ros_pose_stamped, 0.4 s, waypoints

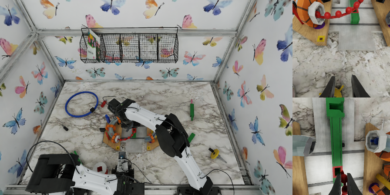R 334 6 77, 29 -17 -94, -2 -98 17, 12. L 128 45 39, 78 0 -62, 0 -100 1, 29. Camera -122 -60 883, 63 0 -78, 0 -100 0
right_pose: {position: {x: 0.3338, y: 0.0064, z: 0.0771}, orientation: {x: 0.986, y: 0.001, z: 0.145, w: 0.087}}
right_gripper: {position: 0.0124}
left_pose: {position: {x: 0.1284, y: 0.0448, z: 0.0390}, orientation: {x: 0.901, y: 0.002, z: 0.434, w: 0.002}}
left_gripper: {position: 0.0286}

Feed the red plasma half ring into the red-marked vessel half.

right_pose: {position: {x: 0.3330, y: 0.0055, z: 0.0704}, orientation: {x: 0.986, y: 0.019, z: 0.137, w: 0.090}}
right_gripper: {position: 0.0100}
left_pose: {position: {x: 0.1286, y: 0.0450, z: 0.0392}, orientation: {x: 0.901, y: 0.002, z: 0.435, w: 0.002}}
left_gripper: {position: 0.0290}
